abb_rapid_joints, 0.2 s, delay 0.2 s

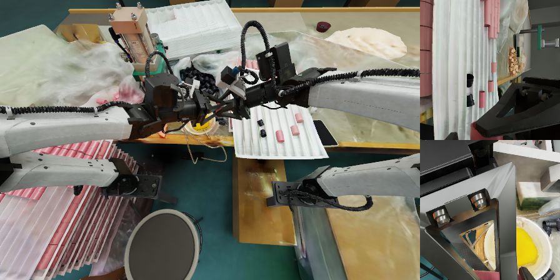R joints 36 80 52 -16 -44 -34, 222 -3 182, 1 87 -49, 100 -1 0, 42. L joints -46 71 31 19 18 -75, 227 0 177, 40 -86 -33, 0 -36 93, 43. Camera -86 1 555, 46 5 -89, 5 -100 -3
T_ROB_R: MoveAbsJ [36.0,79.9,52.2,-15.6,-44.4,-33.5], vmax, fine, tool0;
T_ROB_R: g_MoveTo 42.3;
T_ROB_L: MoveAbsJ [-45.5,71.0,31.4,19.2,18.2,-74.9], vmax, fine, tool0;
T_ROB_L: g_MoveTo 43.1;

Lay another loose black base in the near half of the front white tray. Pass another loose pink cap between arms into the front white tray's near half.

T_ROB_R: MoveAbsJ [30.1,76.9,53.2,-27.3,-46.0,-41.0], vmax, fine, tool0;
T_ROB_R: g_MoveTo 32.0;
T_ROB_L: MoveAbsJ [-42.8,61.0,28.4,12.9,20.6,-74.4], vmax, fine, tool0;
T_ROB_L: g_MoveTo 44.2;
